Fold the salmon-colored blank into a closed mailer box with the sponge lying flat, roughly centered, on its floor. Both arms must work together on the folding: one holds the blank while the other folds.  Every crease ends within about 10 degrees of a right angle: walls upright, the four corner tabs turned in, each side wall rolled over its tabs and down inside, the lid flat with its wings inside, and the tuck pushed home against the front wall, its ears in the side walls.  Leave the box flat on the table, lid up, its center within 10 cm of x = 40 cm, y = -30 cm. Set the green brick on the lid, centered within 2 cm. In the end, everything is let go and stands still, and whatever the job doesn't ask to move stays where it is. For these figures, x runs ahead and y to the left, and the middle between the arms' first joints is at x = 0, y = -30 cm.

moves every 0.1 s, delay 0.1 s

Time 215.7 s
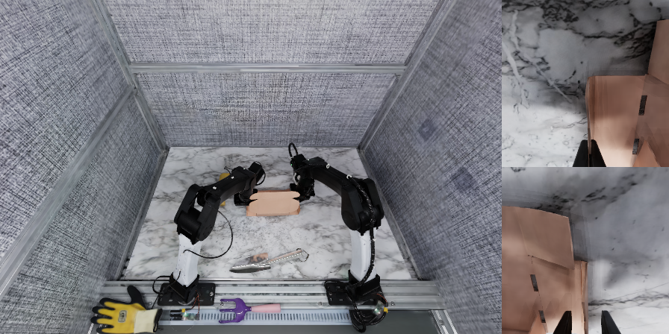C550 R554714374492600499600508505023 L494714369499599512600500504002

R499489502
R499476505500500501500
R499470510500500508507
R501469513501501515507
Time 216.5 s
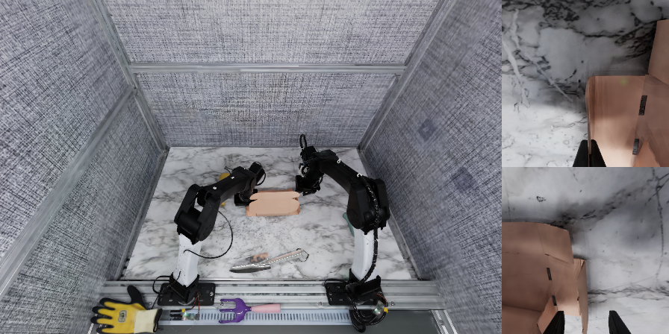C550 R557705380474597501597526500037 L494714369499599512600500504002

R491494520503496521500
R490499515502496515500
R490503514501497513500
R491506514500497512500
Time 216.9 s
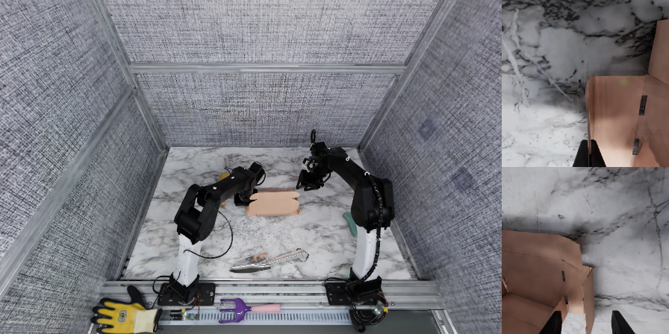C550 R557702383461592503592539502039 L494714369499599512600500504002

R492508516500498513500
R494508517501498513500
R494507517501498512500
R494505515501498511500
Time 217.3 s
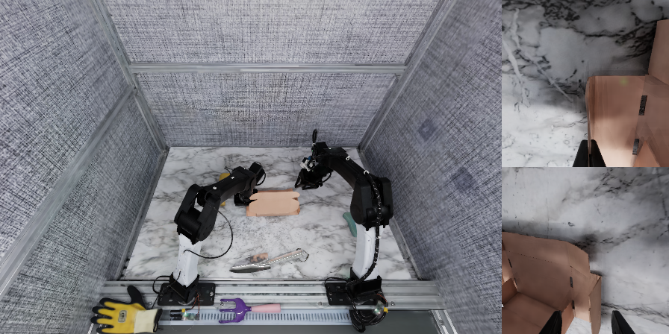C550 R556703386454589503589546502039 L494714369499599512600500504002

R494505513501498509500
R495505509501498507500
R496505508500498506500
R496506507500498505500
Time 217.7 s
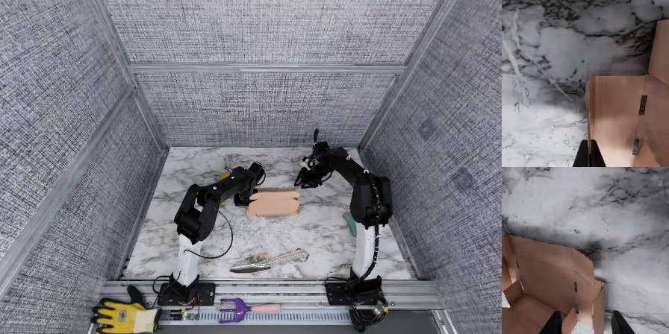C550 R555702387450587504587550502039 L494714369499599512600501504002

R497506507500498504500
R498506505500499503500
R499503503
R499500502
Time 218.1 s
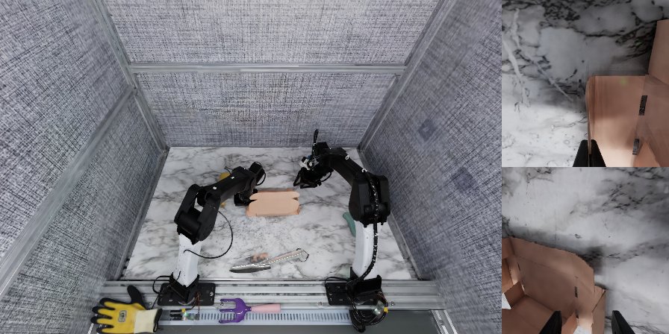C550 R554704389447585503585552503039 L494714369499599512600501504002

hold
hold
hold
hold
